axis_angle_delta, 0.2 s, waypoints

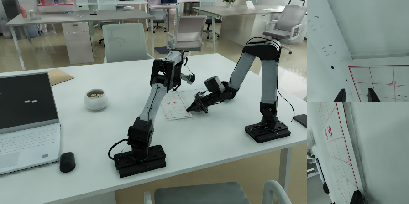R 259 -28 14, 35 74 -58, -27 -51 -82, 0. L 470 -31 46, 28 -10 -96, -89 35 -30, 31. Camera -555 434 631, 81 -26 -53, -30 -95 1

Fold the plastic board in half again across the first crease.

right position: 0.2 -0.1 -0.6; rotation: -0.08 -0.92 -0.39 0.7
left position: -0.1 -0.1 0.1; rotation: 0.15 0.41 -0.90 0.3; gripper: 3.0
